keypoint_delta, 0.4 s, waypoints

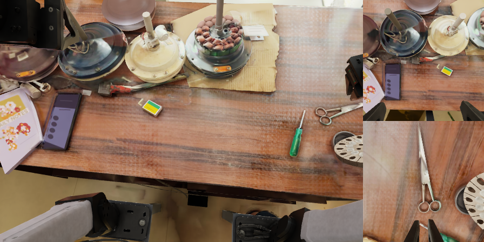R 384 448 231, 20 98 3, 14 0 -99, 12. L -222 238 236, 4 88 47, 100 0 -7, 92. Camera 546, -4 93 36, 100 4 0

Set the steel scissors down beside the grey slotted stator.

R500500500489500578511500422 L500500500
